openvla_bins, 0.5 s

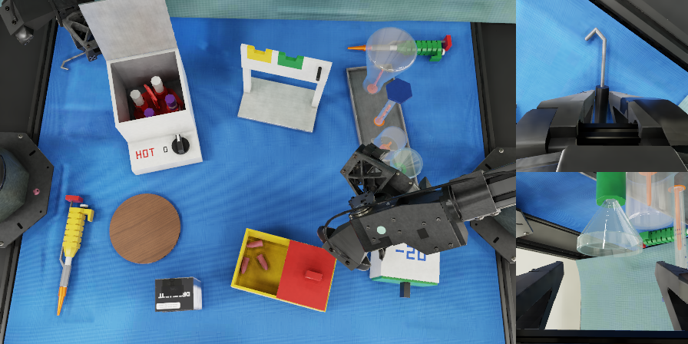R 227 -2 731, 45 -33 83, -77 -62 17, 65. L -325 -243 903, -16 35 93, -51 -83 22, 14. Camera 819, 1 -27 -96

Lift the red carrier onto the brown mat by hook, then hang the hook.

96 118 108 124 86 158 247 122 117 92 128 141 124 0
